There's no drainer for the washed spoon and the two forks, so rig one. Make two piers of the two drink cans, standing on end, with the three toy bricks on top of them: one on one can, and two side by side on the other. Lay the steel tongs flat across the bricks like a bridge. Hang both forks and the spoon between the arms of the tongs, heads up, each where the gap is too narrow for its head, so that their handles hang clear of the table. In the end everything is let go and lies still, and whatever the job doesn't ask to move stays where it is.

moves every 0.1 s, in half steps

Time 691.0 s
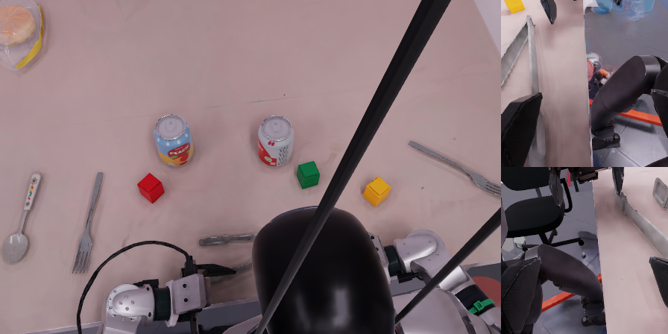C561 R526717316405524479482514597084e590695285 L496720309592535519517510402084e452694255

R500484502 L500482500
R499466506 L500462502
R496446534503512497500 L487446528500490500500
R494440560505522495500 L477442554498480500500
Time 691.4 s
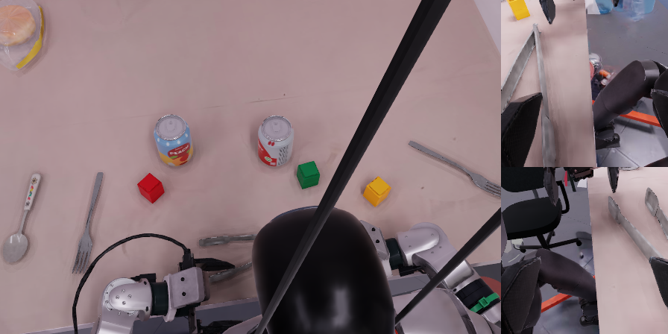C561 R526712318405526480483514598084e591693286 L496715310591536520518509402084e450692255

R494442570506526493500 L469450569496474501500
R494450570504526493500 L465458572496472501500
R496454569504526493500 L463464571496470501500
R499468549503518495500 L471476553496478501500
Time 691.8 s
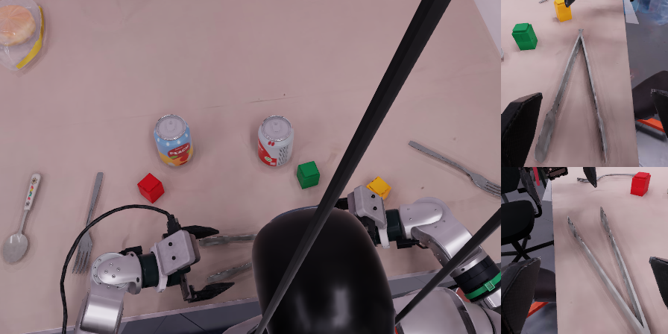C561 R524703331405530498501510599084e592691294 L490707323587537534534507406084e446690262

R498472551503520495500 L467476552496478501500
R496470561504522493500 L463472559495474503500
R494464570504526493500 L457466570495470503500
R499476549501520494500 L465476551496478501500
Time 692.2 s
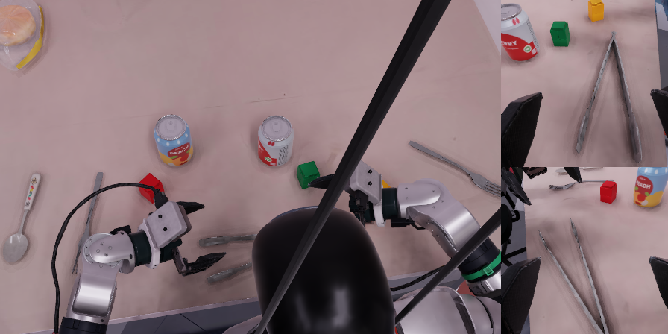C561 R523698341406533510513508599084e591689301 L485702333581539544546505411084e444688267

R501482549499520494500 L463478551496476501500
R498482559502522492500 L457474560498474501500
R496478571502526490500 L450468570497470503500
R501490549498522491500 L461478550497476503500
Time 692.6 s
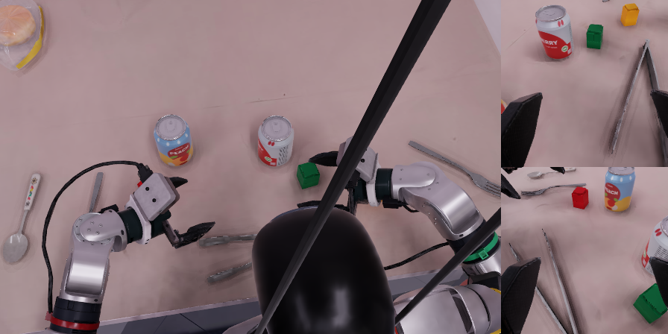C561 R521694351410537522526505596084e589688308 L479698343574540554558504418084e443687274

R501496548498522491500 L459484550493476503500
R499498555498524491500 L455484559495474503500
R495494565500528490500 L446480572495468503500
R500498545497520493500 L460490548496476501500
